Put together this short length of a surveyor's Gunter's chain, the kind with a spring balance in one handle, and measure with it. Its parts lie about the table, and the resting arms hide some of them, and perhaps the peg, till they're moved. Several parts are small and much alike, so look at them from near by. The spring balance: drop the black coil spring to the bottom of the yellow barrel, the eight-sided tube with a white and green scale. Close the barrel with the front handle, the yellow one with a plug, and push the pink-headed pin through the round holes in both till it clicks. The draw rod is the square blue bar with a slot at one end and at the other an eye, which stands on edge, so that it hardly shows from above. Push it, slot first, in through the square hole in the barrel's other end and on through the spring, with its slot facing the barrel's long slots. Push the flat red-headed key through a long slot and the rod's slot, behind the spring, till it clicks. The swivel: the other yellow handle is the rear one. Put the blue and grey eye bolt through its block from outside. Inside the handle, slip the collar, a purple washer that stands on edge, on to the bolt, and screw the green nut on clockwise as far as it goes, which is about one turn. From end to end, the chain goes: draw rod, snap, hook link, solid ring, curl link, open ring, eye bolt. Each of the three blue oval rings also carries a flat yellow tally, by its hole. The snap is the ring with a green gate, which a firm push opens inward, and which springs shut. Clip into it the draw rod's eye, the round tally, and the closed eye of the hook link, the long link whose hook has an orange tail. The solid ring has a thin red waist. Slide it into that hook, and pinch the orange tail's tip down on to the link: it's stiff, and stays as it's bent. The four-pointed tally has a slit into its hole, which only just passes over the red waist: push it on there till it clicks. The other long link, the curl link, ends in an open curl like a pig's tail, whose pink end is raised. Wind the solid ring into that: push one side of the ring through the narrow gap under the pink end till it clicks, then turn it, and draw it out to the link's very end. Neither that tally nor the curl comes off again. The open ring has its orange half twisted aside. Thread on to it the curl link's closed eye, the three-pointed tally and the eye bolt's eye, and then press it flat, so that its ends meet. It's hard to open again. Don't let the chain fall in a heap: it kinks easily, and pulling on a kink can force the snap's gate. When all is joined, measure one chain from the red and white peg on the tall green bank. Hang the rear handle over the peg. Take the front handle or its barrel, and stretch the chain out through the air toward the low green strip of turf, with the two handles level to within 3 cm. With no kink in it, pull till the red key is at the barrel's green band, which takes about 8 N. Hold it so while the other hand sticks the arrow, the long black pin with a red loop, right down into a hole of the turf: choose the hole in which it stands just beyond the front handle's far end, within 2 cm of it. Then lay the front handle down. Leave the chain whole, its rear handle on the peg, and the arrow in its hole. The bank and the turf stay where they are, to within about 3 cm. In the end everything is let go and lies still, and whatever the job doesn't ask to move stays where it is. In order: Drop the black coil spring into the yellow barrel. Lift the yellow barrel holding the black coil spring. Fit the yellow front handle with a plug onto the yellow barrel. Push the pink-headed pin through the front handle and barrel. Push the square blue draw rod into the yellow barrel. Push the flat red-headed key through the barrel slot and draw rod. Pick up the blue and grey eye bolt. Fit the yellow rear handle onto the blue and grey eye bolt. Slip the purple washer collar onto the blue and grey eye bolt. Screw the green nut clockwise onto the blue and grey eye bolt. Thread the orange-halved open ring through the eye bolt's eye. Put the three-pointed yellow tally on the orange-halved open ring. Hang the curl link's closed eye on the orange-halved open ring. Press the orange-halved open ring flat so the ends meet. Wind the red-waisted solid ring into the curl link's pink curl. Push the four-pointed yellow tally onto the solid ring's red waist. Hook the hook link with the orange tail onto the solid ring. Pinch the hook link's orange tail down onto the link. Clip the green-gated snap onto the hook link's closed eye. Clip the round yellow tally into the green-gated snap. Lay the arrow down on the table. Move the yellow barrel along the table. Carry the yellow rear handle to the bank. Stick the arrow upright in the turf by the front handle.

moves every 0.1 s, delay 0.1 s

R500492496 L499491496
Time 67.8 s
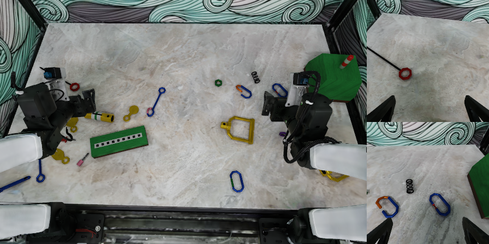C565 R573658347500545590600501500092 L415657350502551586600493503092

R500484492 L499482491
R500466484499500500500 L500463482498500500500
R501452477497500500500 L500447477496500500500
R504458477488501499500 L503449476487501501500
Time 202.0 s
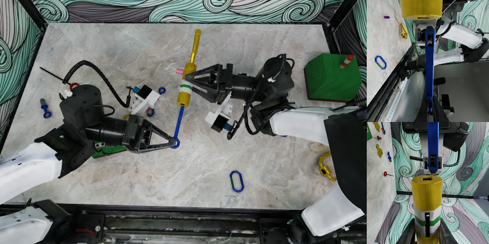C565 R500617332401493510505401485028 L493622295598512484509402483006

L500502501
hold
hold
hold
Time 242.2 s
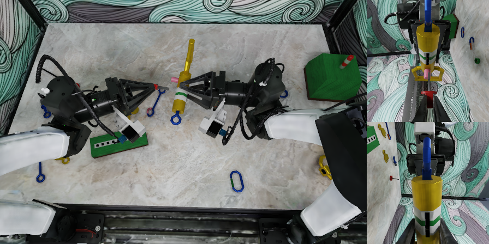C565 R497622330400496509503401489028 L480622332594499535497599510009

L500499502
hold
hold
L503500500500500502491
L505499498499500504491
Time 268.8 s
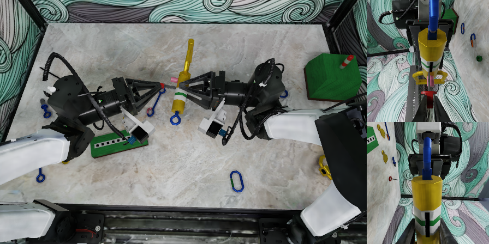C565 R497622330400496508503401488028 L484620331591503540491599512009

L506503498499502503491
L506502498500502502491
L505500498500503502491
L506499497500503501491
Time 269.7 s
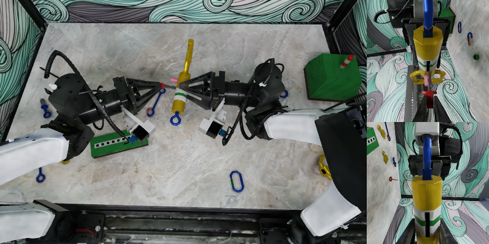C565 R497622329400496508503401489028 L484621332591505541489599511009

L505498498
L503498498
L503499498
L503499497
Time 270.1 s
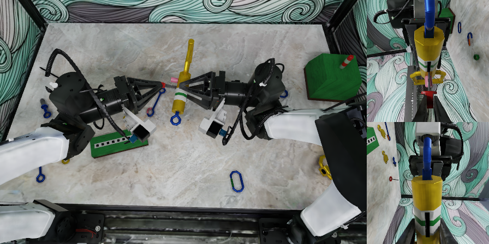C565 R497622329400496508503401489028 L485621332591506541489599511009

L503499497
L503499497
L503499497
L503499497
L503499498
L503499498
L502499498
L502499498
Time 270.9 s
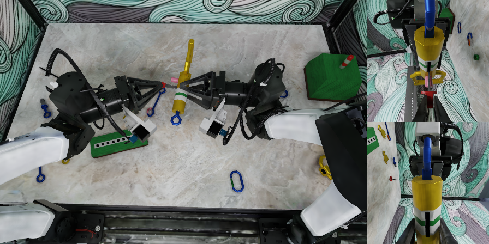C565 R497622330400496508503401489028 L485621332591506541489599511009

L502500498
L498499500
L493498501501502501491
L493498501
L491498500
L489499500500502501491
L489500501
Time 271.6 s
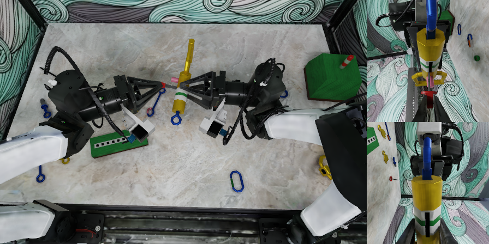C565 R497622330400496508503401489028 L484620331592506538488599512009

L493500500
L497500499
L500501499
L503502499
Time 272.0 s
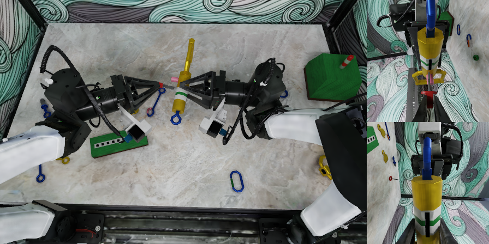C565 R497622330400496509503401489028 L483620331593507537488598512009

L503502501
L502502501
L499502503
L497502504
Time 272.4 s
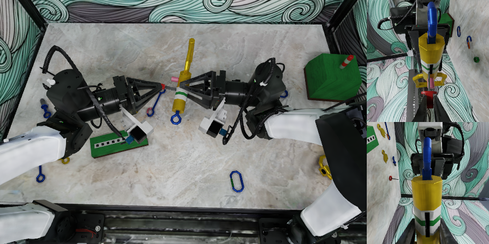C565 R497622330400496509503401489028 L485620330593507537488598513009

L497502504
L497502504
L497502504
L497502504
L497502503
L498502503
L498502502
L499502502
L498502502
L499502502
L498502502
L499502502
L498502502
L499502502
L499502502
L499502501
L498502502
L498501503501499502491
L498500504502499503491
L498500504501499503491
L498500503
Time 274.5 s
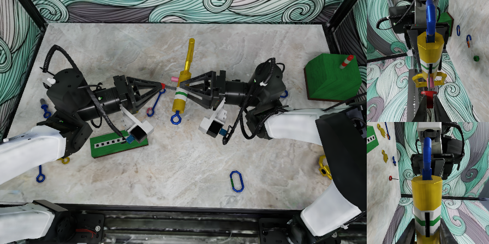C565 R497622330400496509503401488028 L485620331593507537486598514009

L498501502
L498501501
L498500501
hold
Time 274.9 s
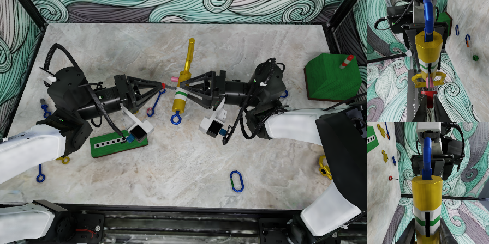C565 R497622330400496509503401488028 L485620331593509537486598514009

L499499501
L498499501
L499499501
L499498501
L499498500
L499498501
L499498501
L502499500
L504500499
L506500499500500499491
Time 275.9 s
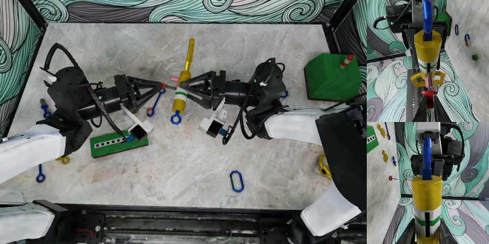C565 R497622330400496509503401488028 L485620331592509538485598513009

L506500499
L504500499
L504501499
L504501498
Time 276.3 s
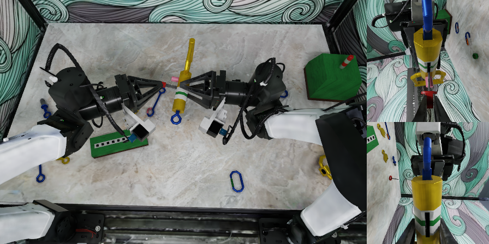C565 R497622330400496509503401488028 L485620332592509539485598514009

L504501498
L503501498
L504502498
L503502498
L504502498
L504502498
L503502498
L504502498
L504502498
L503502496
L503501494500502500491
L503501494
L502502495
L503502494
L503502494
L503501494
L503501494
L502502495
L503502494
L502502494
L502502494
L503502494
L503501494
L502502494
L500501496
L498501497
L497501497
L496500497500501500491
L499501493
L501501491500503500491
L502503492
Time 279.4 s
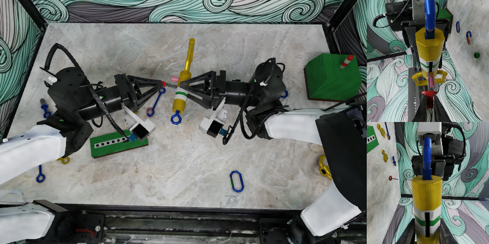C565 R497622330400496509503401488028 L485619332592508540485598515009

L503505492
L503506493
L504506493
L504506494
L504506494
L503506494
L503506494
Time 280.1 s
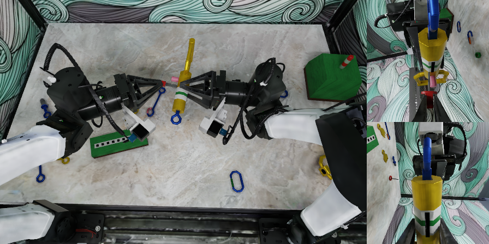C565 R497622330400496509503401488028 L485619332591508540485598516009

L504506493
L503506493
L503506493
L503506493
L503506493
L504506493
L503506493
L503506494
L503506494
L499505497498502499491
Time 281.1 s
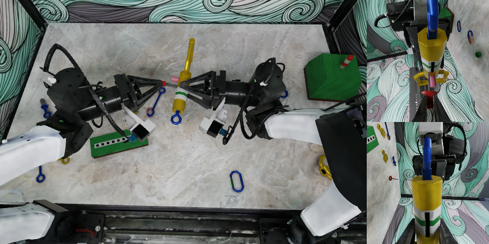C565 R497622330400496509503401488028 L485619331591507540485598516009

L494504500498502498491
L490504500498502497491
L488504500498503497491
L485506500497502498491
L485506500497501499491
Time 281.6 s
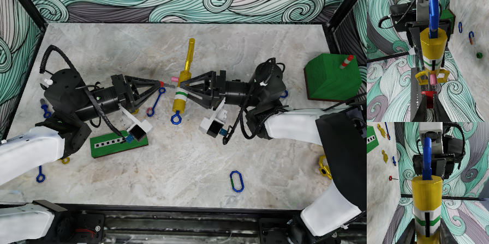C565 R497622330400496509503401488028 L483618331592505538488598517009

L489507499497501499491
L493505499
L495503499
L498502499
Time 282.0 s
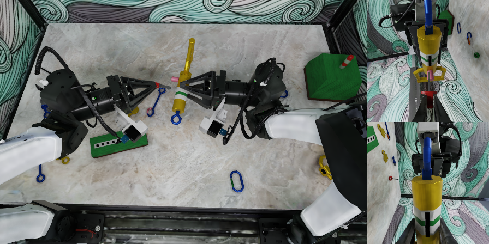C565 R497622330400496509503401488028 L481619331593505537488598516009

L500503499
L502503499
L502504500
L503504500
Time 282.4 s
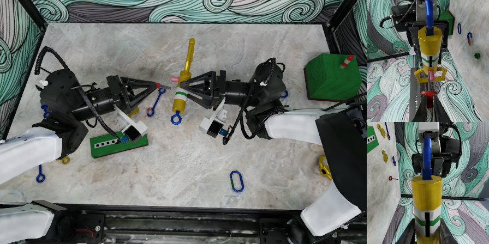C565 R497622330400496509503401488028 L482619330593505536489598516009

L503504501
L503505502
L502506503
L501506503
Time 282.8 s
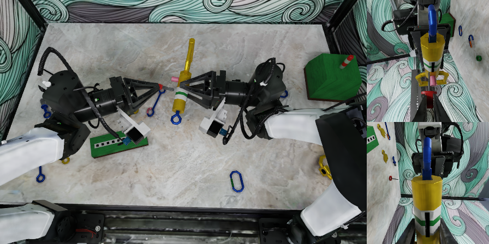C565 R497622330400496509503401488028 L484619329593505536489598517009

L499506504497498500491
L498507504497498500491
L498507504497499500491
L498507504497499500491
L498507504497498500491
L498506504497498500491
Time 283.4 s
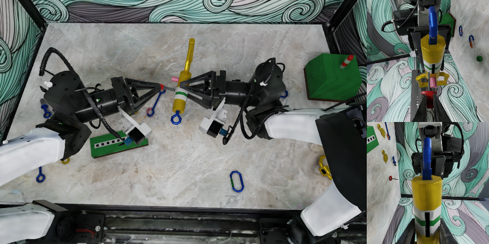C565 R497622330400496509503401488028 L484619329593505536489598516009

L498506504497498500491
L498506504
L498506504
L498506504
L498506504
L498506504
L498505504
L498503503
L498501502
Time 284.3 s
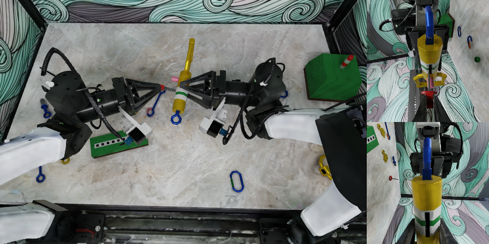C565 R497622330400496509503401488028 L484620330593506536489598514009

L498501501
L498501501
hold
L499502501
L500502502
L500503502
L500502502
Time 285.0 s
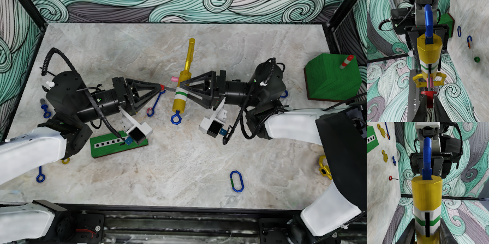C565 R497622330400496509503401488028 L484621330593506536489598514009

hold
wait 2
L502500501
L504499501
L504499501
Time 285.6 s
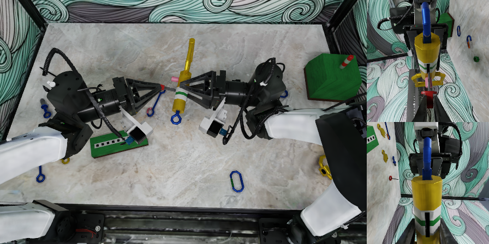C565 R497622330400496509503401488028 L484621331593506537488598514009

L503499500
L503498500
L502498500
L502498500
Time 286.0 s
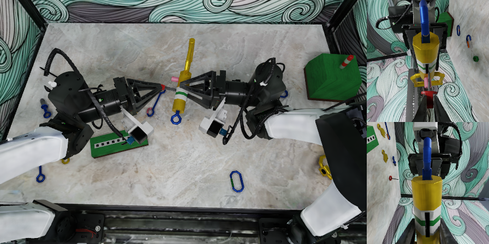C565 R497622330400496509503401488028 L485621331593506537488598513009

L502498500
L502498500
L502498500
L502498500
L502497500
L501497500
L501497500
L501497500
L502496500
L502496500
L502495500
L501495501
L501495501
L501496500
L501496500
L501496500
L501496500
L501496500
L501496500
L501496500
L501497500
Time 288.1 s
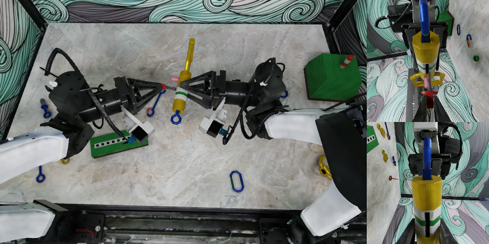C565 R497622330400496509503401488028 L485621331592506538488598514009

L501498500
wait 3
L502501499
L505501498
L505501498
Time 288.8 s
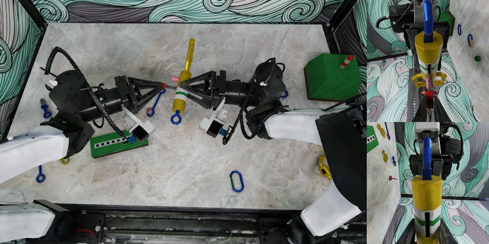C565 R497622330400496509503401488028 L485621331593506537488598514009

L503501499
hold
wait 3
L500500502
hold
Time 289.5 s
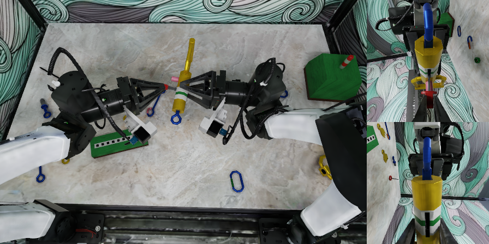C565 R497622330400496509503401488028 L486621331593506537488598513009

hold
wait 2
L502500501
L504501500
L506501500
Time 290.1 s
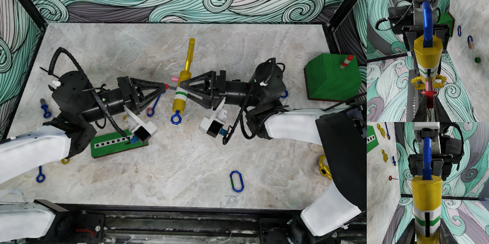C565 R497622330400496509503401488028 L487621331593506537488598514009

L507501500501500500491
L506501499
L505501498
R499501497 L504501497
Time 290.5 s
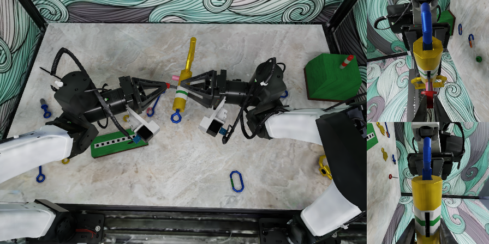C565 R497622331401496510503401488028 L487621332592505539488598514009

R499501498 L504501497
R499501498 L504501497
R499500498 L504501497
R498501497 L504501497
R498501497 L504501497
R498500497 L503501497
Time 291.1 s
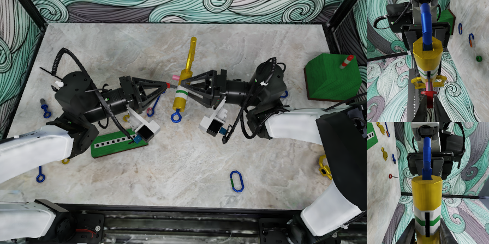C565 R498622331401496511503401488028 L488621332592505539488598514009

R498500497 L503501497
R498500497 L503501497
R498500496 L503501496
R497500496 L503501496
R497500496 L500502498499502502491
R497500496 L498503500498502504491
R497500496 L498503500497502504491
R497500495 L497505500496502505491
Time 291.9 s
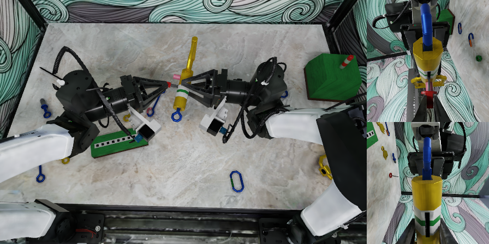C565 R498622332401496512503401489028 L488621333592507539487598514009

R496500494500497500490 L495506499496502506492
R496499494501497500490 L494506499496502505491
R496499493501497500490 L494506498497501504491
R496499493501497500490 L494506498497501503491
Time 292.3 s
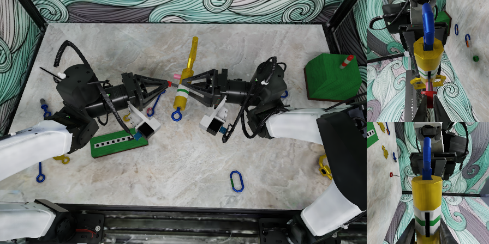C565 R498622332401497513502401490028 L488621333592511537484598513009

R496498493502497500490 L494505498498501502491
R497497493502497501490 L495505498
R497497493502497501490 L495504498
R497497493502497501490 L495504498
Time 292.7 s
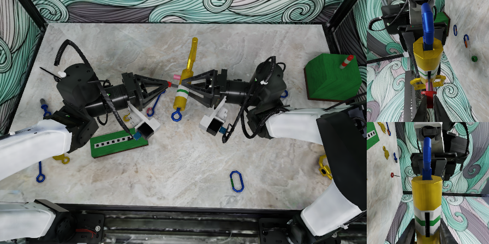C565 R498623332401497512502400491028 L488621333592511537483598512009

R497497493502497501490 L495504498
R497497493502497501490 L495504498
R497497493502497501490 L495504498
R497497494502497501490 L495504498
R498496495502497501490 L496504499
R499497496502498501490 L497504499
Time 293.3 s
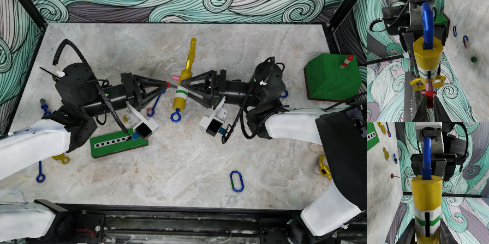C565 R497623331401497511502401490028 L487621332593512536483598512009

R500497496 L498504500
R500497497 L498504500
R500497497 L498504501
R500497497 L497504501
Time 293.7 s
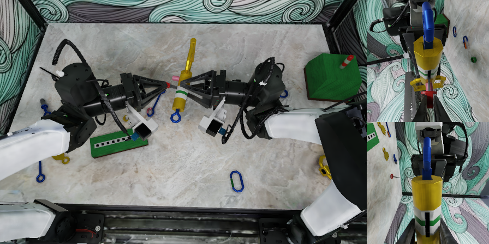C565 R497623331401496511502401490028 L487621332593512535483598513009

R500497497 L498504501
R500497497 L498504501
R500497497 L498504501
R500498498 L497504501
R500498498 L497505501
R500498498 L498505501498498501491
R500499498 L498506502498498501491
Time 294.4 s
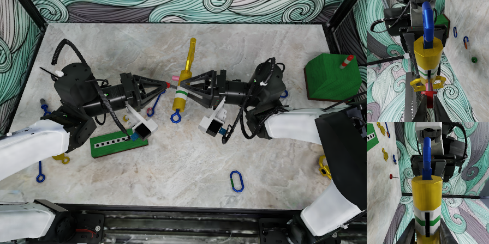C565 R497622331401496510503401489028 L487621332593511535483598513009

L497506502498498501491
L497506502498498501491
L498506502498498501491
L498506502498498501491
L498506502498498501491
L498506502498498501491
L497506502498498501491
R499499499 L500506499
R499499499 L503506497498500500491
L504506496
R499498499 L506506494498501499491
R498498499 L507506493498501498491
R498498499 L509505491498502498491
R498498500 L511505490498503497491
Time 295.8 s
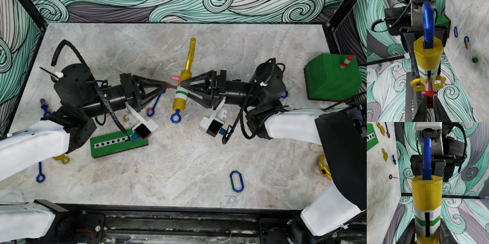C565 R497622331401496510503401489028 L487621332593510536484598513009

R498497500 L511505491498503498491
R498498500 L511505491498503498491
R498498500 L511505491498504499491
R498498500 L510505491498504499491
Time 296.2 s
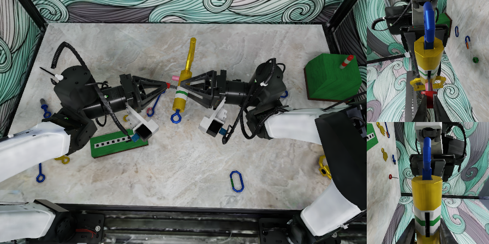C565 R497622331401496510503401488028 L488621332593509536485598513009

R498498500 L510505491498504499491
R498498500 L510506491498504499491
R498499500 L510506491498504499491
R498499500 L510506492499504499491
R498499500 L509506492499504499491
R499499502 L507505494499503499491
